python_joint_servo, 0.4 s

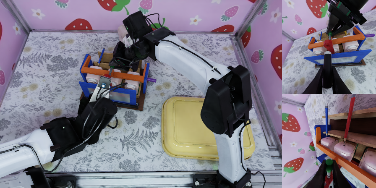R joints 35 126 113 -41 -28 56, 413 81 161, 16 68 -71, -14 -70 -70, 15. L joints -55 72 38 -8 -46 -13, 280 116 160, 87 -2 -48, -18 -94 -29, 18. Camera 0 -3 696, 47 -3 -88, -2 -100 3
right.servo_j([0.611, 2.207, 1.977, -0.716, -0.486, 0.975])
right.gripper.move(0.015)
left.servo_j([-0.963, 1.253, 0.663, -0.148, -0.794, -0.223])
left.gripper.move(0.018)

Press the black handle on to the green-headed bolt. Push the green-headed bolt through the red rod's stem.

right.servo_j([0.633, 2.152, 1.935, -0.706, -0.485, 0.983])
right.gripper.move(0.000)
left.servo_j([-0.954, 1.252, 0.675, -0.117, -0.776, -0.210])
left.gripper.move(0.000)
